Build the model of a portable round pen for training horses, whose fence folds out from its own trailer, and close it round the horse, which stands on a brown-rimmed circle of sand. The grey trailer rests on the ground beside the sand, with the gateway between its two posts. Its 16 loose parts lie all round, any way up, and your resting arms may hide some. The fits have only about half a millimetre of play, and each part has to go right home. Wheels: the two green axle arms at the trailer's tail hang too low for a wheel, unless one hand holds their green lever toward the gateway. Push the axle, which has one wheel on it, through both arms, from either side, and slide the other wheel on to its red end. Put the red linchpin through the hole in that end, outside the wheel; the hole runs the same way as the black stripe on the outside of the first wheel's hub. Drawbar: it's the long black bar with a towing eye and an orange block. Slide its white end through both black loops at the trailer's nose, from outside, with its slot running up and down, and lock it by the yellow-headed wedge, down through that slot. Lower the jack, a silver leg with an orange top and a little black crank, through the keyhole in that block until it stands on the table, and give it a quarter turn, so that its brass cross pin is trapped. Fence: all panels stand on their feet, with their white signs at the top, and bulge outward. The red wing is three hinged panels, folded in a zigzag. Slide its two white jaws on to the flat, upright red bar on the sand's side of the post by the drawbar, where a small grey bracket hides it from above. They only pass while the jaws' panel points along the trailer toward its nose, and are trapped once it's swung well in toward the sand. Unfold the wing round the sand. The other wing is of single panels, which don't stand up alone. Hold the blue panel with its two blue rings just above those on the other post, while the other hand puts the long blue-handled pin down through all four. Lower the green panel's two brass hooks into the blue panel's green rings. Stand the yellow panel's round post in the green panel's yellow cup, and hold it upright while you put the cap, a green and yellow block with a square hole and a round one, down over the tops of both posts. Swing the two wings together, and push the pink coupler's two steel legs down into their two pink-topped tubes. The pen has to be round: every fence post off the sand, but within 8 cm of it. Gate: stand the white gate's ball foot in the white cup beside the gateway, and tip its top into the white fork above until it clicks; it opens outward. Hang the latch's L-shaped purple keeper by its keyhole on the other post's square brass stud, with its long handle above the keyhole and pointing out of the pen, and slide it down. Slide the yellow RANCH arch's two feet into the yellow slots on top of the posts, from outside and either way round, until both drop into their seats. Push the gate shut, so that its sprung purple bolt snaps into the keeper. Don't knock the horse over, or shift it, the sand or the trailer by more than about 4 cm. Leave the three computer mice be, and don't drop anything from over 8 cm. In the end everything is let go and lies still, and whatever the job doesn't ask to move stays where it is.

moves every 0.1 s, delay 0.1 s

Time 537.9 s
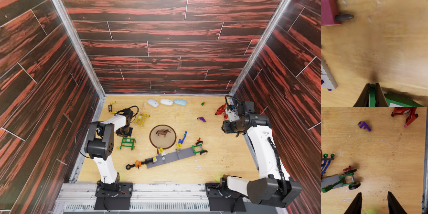C551 R594671350495592539600503505040 L435723363474596507596526493007

R435493556516470515500 L533450550521512501493
R430492554517469515500 L541444558525514500493
R428492547516470515500 L547440556527515500493
R427492541515470515500 L550437556528514499493
R439495530512476513500 L552433552529514498493
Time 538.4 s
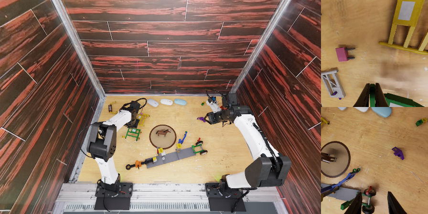C551 R570673368466584542590516540040 L448709379476593529594529483007

R451498521508481510500 L554429549529513497493
R470496513506488507500 L556425544530513496494
R482494509506492505500 L558421541531512495494
R490493506505495504500 L561419538533512493494
R493494504504496503500 L564416537534511491494
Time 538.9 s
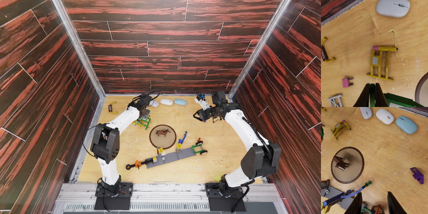C551 R557674374453579540581520556040 L469691394486581557591533475007

R493495503503497503500 L571423536537511488494
R494495503503497502500 L577429535539512486494
R495496503503498502500 L582444528540512484494
R496497502 L586456522539512482494
R497498501 L586470510537512482494
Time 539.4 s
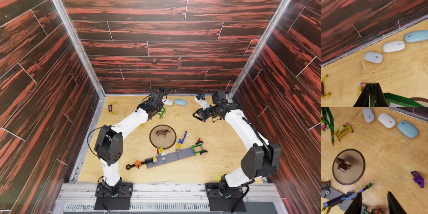C551 R556673375450577541579520558040 L496672403507554584590532472007

L586474500536512481494
L580472486535512479494
L575465476534512477494
L560472472527510480494
L548481472519508484494
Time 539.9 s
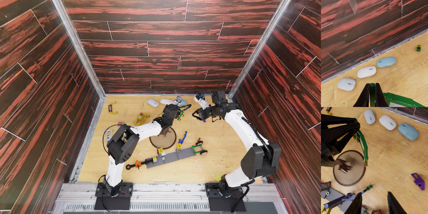C551 R555673375449576541578520559040 L527675398529525592589529465007

L527482483513505488494
L513481492510502490494
L506479498508501491494
L504481500507500492494
L504484499506501494494
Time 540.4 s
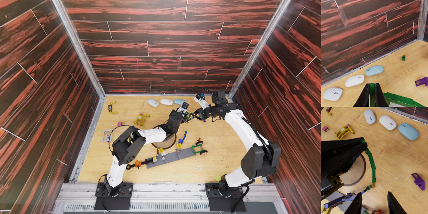C551 R555673375449576541578520559040 L536674392536514592589526462007

L504486499505501494494
L504488499504501495494
L503492499503501496494
L502496499
hold
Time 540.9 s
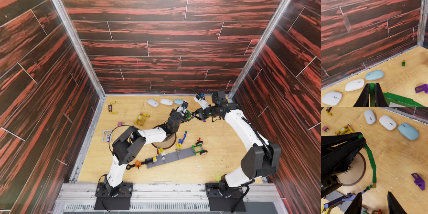C551 R555673375449576541578520559040 L537671392536508593590524463007

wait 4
R500502501
R498504502
R497505503500501499500
R496507504
R497508506
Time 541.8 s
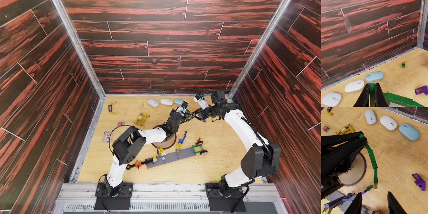C551 R554673375449576541578520559040 L537670392536507593590523463007

R498510506500502499500
R497514507
R496516508
R498515507
R498514507
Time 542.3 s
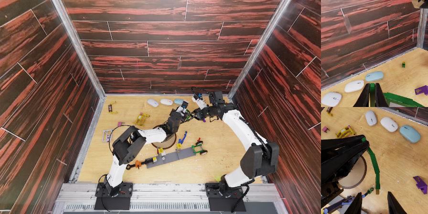C551 R552674377449575542578519560040 L537670392536507593590523463007

R499514506
R498514506
R498515506
R498516506
R499514505
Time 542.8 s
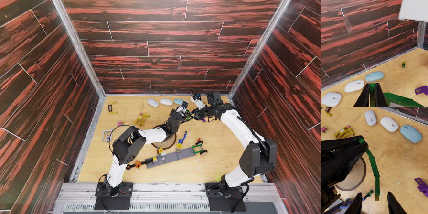C551 R551676378449575542578519559040 L537670392536507593590523463007

R500512504
R501510503
R501509503
R501508502
R501505501
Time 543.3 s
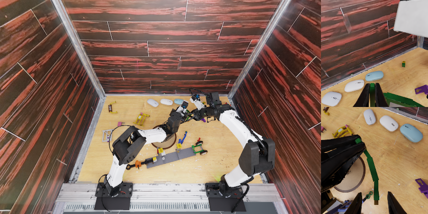C551 R551678379450576542579519559040 L537671392536507593590523463007

R501502500
hold
hold
hold
R500499500500500500469
R500499500500500500469
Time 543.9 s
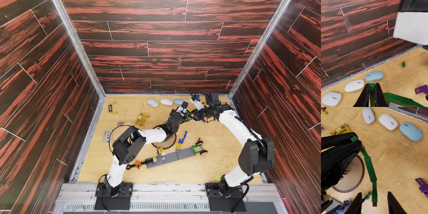C551 R551680379451576542579519558033 L537671392536507593590523463007

R500499500500500500475
R500499500500500500491
R500500500500500500493
R500500500500500500494
R500500500500500500494
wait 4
L500499500500499500514
L500499500500499500513
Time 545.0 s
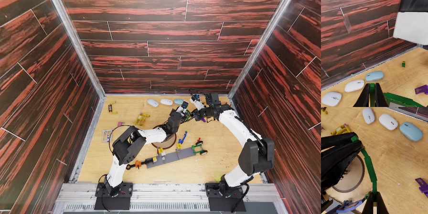C551 R551680379451576542579519558007 L537671392536507593590523463008

L497499493500500502510
L496499485500501504500
R502500502500502500494 L492505474500506515540
R504499504501504499494 L489503465502511524540
R502511505499513495494 L482503462504520538522
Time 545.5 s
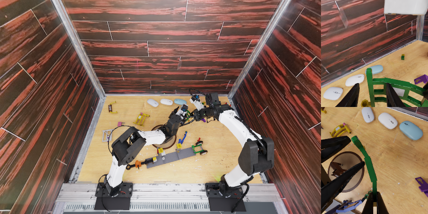C551 R551680379452577542580519557007 L535677388537513592587530460048

R500524506497521491494 L479504462505528547500
R492539499496527486494 L474511457506536553500
R489548494497532484494 L468521454505541555500
R492545486499527485494 L463528448505543552500
R497536482502522487494 L463530442504544547500
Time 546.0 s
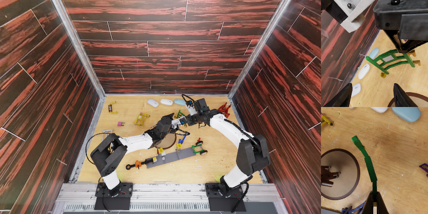C551 R545694374472586543592510539007 L524681373553536577539570440059

R504519485503514492494 L469522449503535534500
R507506489504508496494 L474512460503526522500
R507495497505505499494 L485504476502516512500
R505489502506503500494 L492500486501510506500
R503486506506503501494 L498497493501506502500
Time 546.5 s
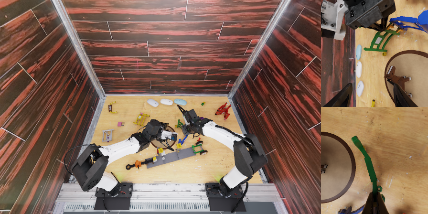C551 R545705365487590542596501529007 L513689359559555560492577437059

R502487506506502501494 L498496495501504500500
R502487505505502501494 L498494496
R502488504505501501494 L498494497
R502489504504501501494 L499492498
R501493503 L499495499
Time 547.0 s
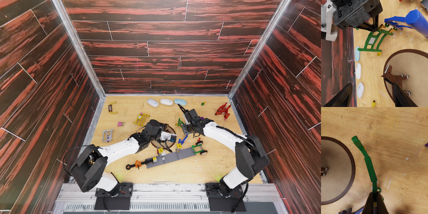C551 R545702367486588545596501527007 L512689357560555558488578438059

R501498501
hold
hold
hold
hold
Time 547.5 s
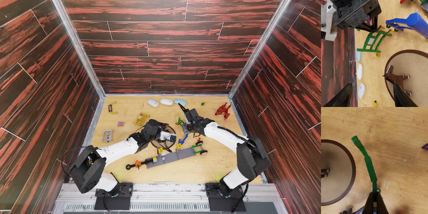C551 R545701367486587547596500527007 L512688357561554557488578438059

hold
R502500503501500500494 L511497506506510503500
R503499506502501501494 L522493513511521505500
R505499503 L532491528517529506500
R508499500 L539488541522533505500
R508500494 L533491543520527503500
R505499492 L525494541517520502500
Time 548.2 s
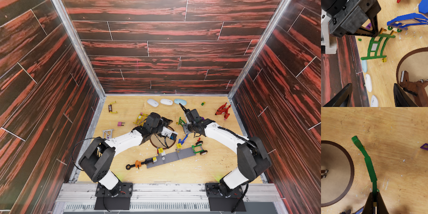C551 R547702367487587548597501526007 L518688366570553548470583453059

R502499494 L517495525511513500500
R500499497 L513494513508508499500
L510494504505506498500
L509495504503504498500
L508496504503503498500
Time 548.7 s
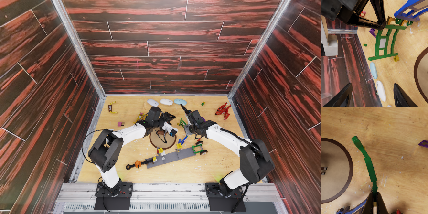C551 R548701365486586548597501526007 L522687373575549544463586466059

L507496505502502499500
L506497505
L504498504
L502500501
hold
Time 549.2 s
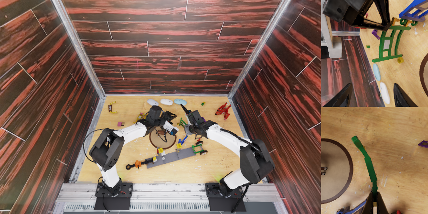C551 R548701365486586549597501526007 L524686375576548543463588469059

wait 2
R501502501
R501503501
R501504500
R500504500
R501504501
R500503501
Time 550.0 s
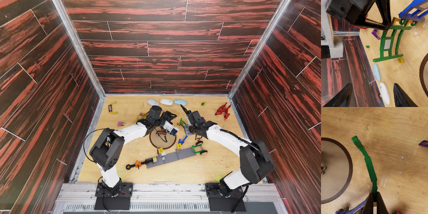C551 R548702365486586549596501526007 L524686375576548543463588469059

R500503501
R501503501
R500502501
R500502501
R501502500
R500502500
R500502500
R500502500
R500502500
R500502500
R499502500
R499502500
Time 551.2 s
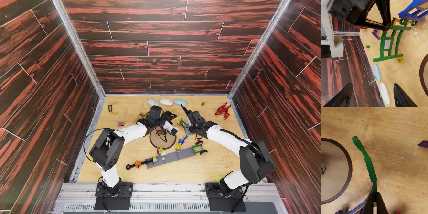C551 R548702365486586549596501526007 L524686375577548543463588469059

R499502500
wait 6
R500500500
R500501500
R499502500
R498503499
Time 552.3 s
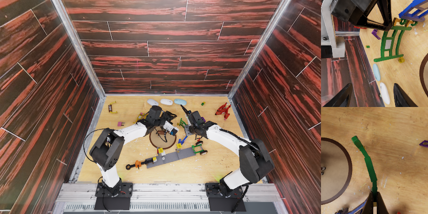C551 R548703365486586549596501526007 L524686375576548543463588469059

R499503499
R500503499
R501504499
R501505498
R501506498
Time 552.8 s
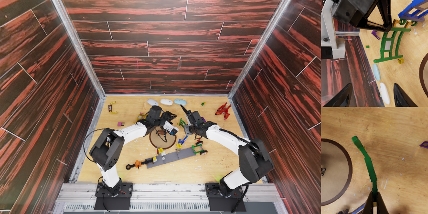C551 R548703366486586549596501526007 L524686375576548543463587468059

R501506498
R501507498
R501508498
R501508499
R501508499
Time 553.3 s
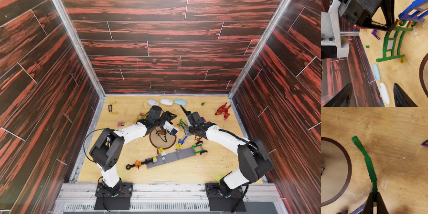C551 R548705366486586549596501526007 L524686375576548543463587468059

R501507499
R502506499
R502504499
R501503499
R501502499
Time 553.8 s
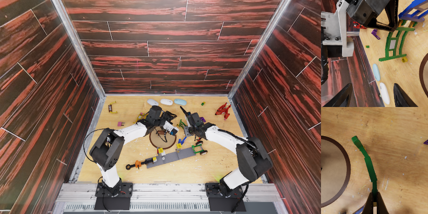C551 R548707366486586549596501526007 L524686375576548543463587468059

R501502499
R502503499
R501502499
R502502499
R502502499
R500500500
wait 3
R498500502 L489512508486488499486
R496500503 L477524516471477499486
R492499506 L460534529458463497492
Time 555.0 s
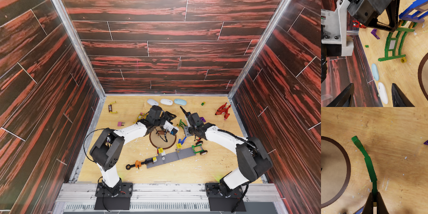C551 R548707366486586549596501526007 L523687375575550544465586462050

R488499509499501499494 L445541537451452497500
R484499509 L435543537449446496500
R484499509 L432543531449443496500
R484499507 L429541522452441495500
R485499506 L427539516454439496500
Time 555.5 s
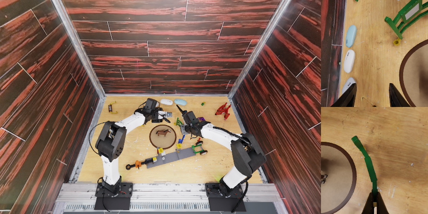C551 R542707369486586550596501526007 L504699393551572548508551414046

R486499505 L424537508456437496500
R488499504 L423535503458436497500
R493500502 L423531497462437499500
R497501501 L424528493465438500500
L437522494474451501500
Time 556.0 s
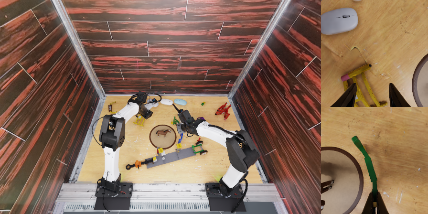C551 R537707371486586550597500526007 L476709402522591536574509433046

L449516496482463501500
L469511493488478501500
L485507492492489501500
L494506492495495502500
L497505493496498502500
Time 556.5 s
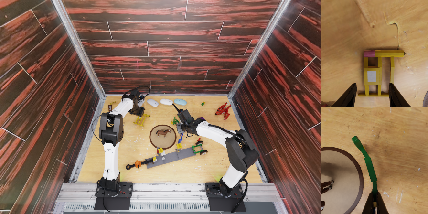C551 R537707371487586549597500525007 L461712403511596527594499465046

L497506494497499502500
L497505494497499502500
L497505496
L498504496
L499503498
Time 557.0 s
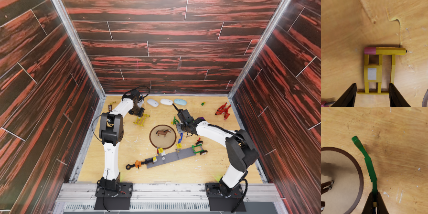C551 R537707371487586549597500525007 L460713402509596525594499467046

hold
hold
hold
R500500500500499500518
R500500500500499500518
R500500500500499500514
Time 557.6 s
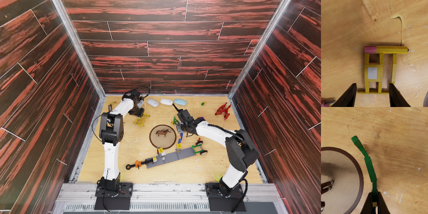C551 R537707371487587549597500525016 L460714401509597524594500467046

R500496500
R499494501
R499494500
R499494500
R499494500
R499494500
R499494500
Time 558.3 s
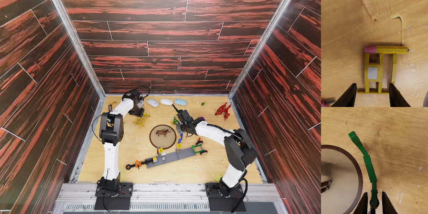C551 R537708371488587548597499526023 L460714401509597524594500467046

R499495500
R500497500
hold
hold
hold
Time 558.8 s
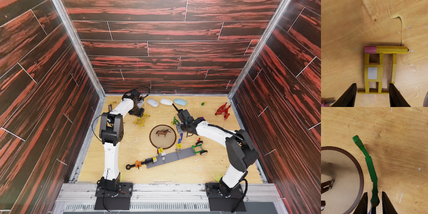C551 R537707371487586549597500526023 L460714401509597524594500467046

L502504501500501500500
L504508503501502500500
L504512504
L504513505
L504514504
L504514503
L504511502
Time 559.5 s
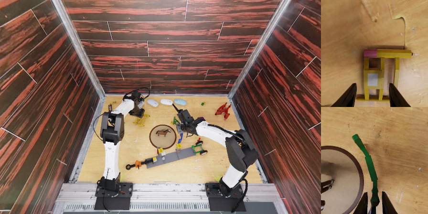C551 R537707371487586548596500526023 L460717403509597524594500467046

L504510502
L504509502
L504509501
L504511500
L504512500
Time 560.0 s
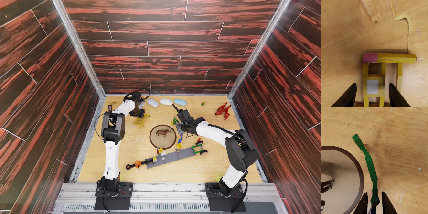C551 R537707371487586549596500526023 L460720404509597524594500467046

L504510500
L504507499
L503504499
L503503499
L503502499
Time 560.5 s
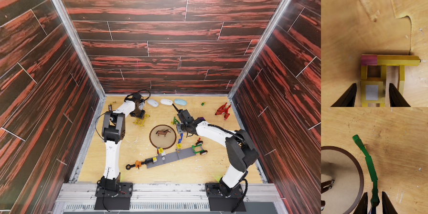C551 R537707371487586549596500526023 L461722404509597524594500467046

L503502499
L502502499
hold
hold
hold
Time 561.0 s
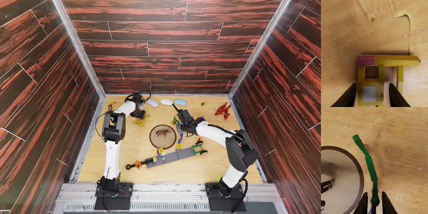C551 R537707371487586549596500526023 L461723403509597524594500466046

hold
L500499500499500500490
L500499500499500500490
L500499500499500500479
L500499500499500500484
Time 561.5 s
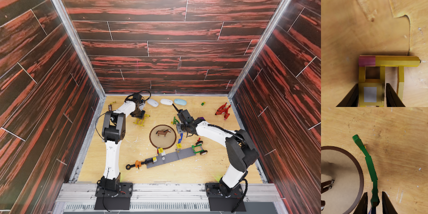C551 R537707371487586549596500526023 L461723404509597525594500466036

L500499500499500500487
L499499500500500500487
L499499500500500500487
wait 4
R501495494499498498500
R503490488498495496500
R500480484501485491514 L500500498499500500490
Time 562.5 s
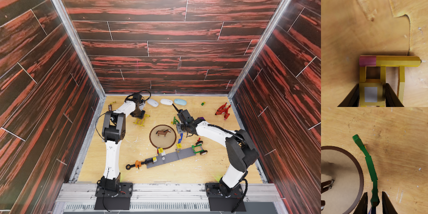C551 R537707371487587548596500527024 L461723403509597524594500466035

R495471482504475487514 L500500497
R485468482509460481508 L503493493497498498490
R478468484513449476500 L506485489495496496490
R474468485516442472500 L517470483492490489490
R472468485518439471500 L529457479490485482490
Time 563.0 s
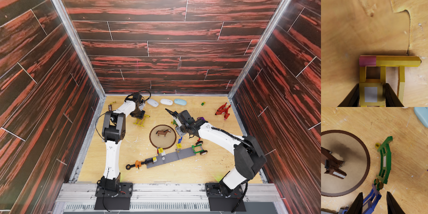C551 R532698364482585549577481561037 L461722402509597521594498467035

R472468483520438470500 L542442474488480476490
R472467482522438470500 L550431469486477472490
R473467481523439470500 L554422465485475470490
R473467480525439470500 L553419462483475470490
R475467479526440470500 L553423460480474469490
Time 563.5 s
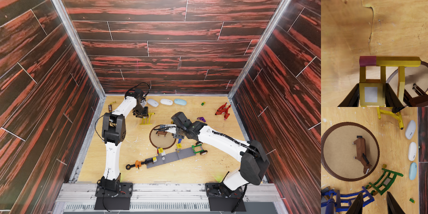C551 R521687357471581551503447585037 L475707393529595509595471492034

R476467478527440470500 L553428458477474469490
R477467477528443472500 L555441453471473467490
R478467476528446474500 L557449450466472466490
R482472479523458480500 L554462442459474467490
R486475483517469487500 L551470440456476469490
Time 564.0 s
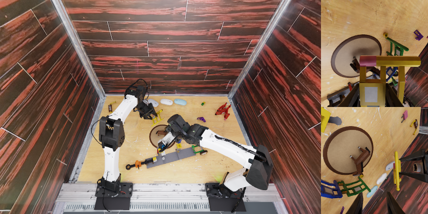C551 R511677348459576551435437542037 L493688378559581495577446533034

R492482491511482492500 L538478447463483476490
R497488495506490495500 L528482455471488483490
R498491497503495498500 L517480474484493487490
R499492498501497499500 L511480486492495490490
R499492498 L507480494498497492490
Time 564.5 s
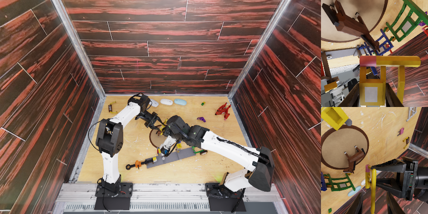C551 R508673345455574551423440520037 L504688361574564478559455567035

R498492498 L505482495499498494490
R498493499 L504483494500499494490
R499497498 L504483493500499494490
L504485494500500495490
L503490497500500497490
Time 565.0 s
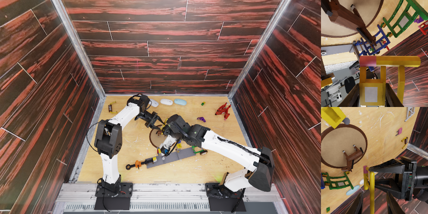C551 R508671345455573551423439519037 L504684360577560479555453569035

L502497499
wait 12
R497503503
R495505506500501501500
R493508507
R490511509
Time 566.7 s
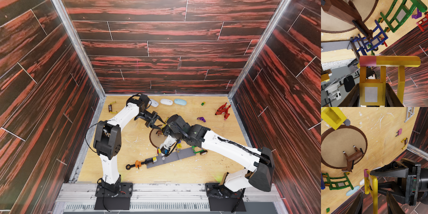C551 R508671345454573551423439519037 L505682359578558479554452569035

R490515510
R491519510
R493517508 L500502500
R494516508
R494517507 L500502500
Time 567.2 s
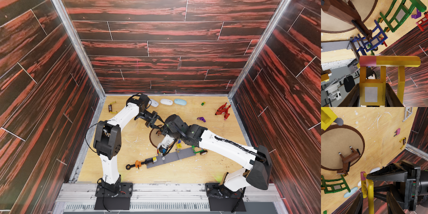C551 R505672347453572551424438518037 L505682359579558479554451569035

R495518507498501498500 L499502500
R495520507498501497500 L499502500
R496521507498501497500 L499502500
R496518507498501497500
R497515506
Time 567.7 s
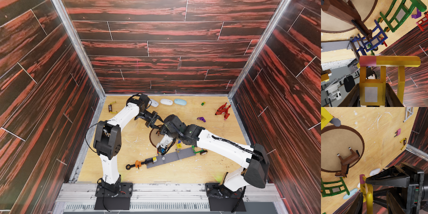C551 R503675348453572551424438518037 L505682359578558479554451569035

R498513505
R498511505
R498511505
R499509504
R500505503
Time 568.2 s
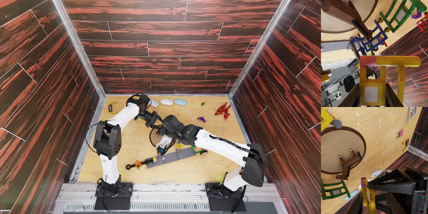C551 R503678348455574550423440519037 L505682359578559479554452569034

R501501503
R501500502
hold
hold
hold
